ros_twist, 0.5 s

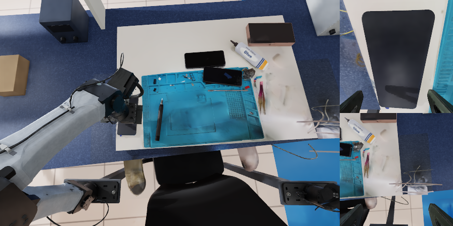R 280 -443 297, 45 2 -89, 1 -100 -1, 92. L 272 283 33, -1 8 -100, -2 -100 -8, 92. Camera 162 109 619, 21 1 -98, 1 -100 0

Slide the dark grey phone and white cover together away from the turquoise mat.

right_twist: {linear: {x: 0.000, y: 0.000, z: 0.000}, angular: {x: 0.00, y: 0.00, z: 0.00}}
right_gripper: {position: 0.092}
left_twist: {linear: {x: 0.000, y: 0.001, z: -0.020}, angular: {x: 0.00, y: 0.00, z: 0.00}}
left_gripper: {position: 0.092}
